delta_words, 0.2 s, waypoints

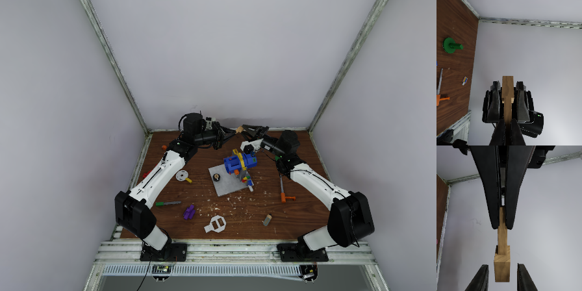R 104 542 537, -80 -9 59, 19 -97 12, 31. L 51 529 508, 90 21 39, 17 -98 12, 7. Camera 910, -1 77 64, 100 2 0

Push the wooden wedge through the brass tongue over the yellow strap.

R left 6 away 5 tipaway 0 close 1 L close 7
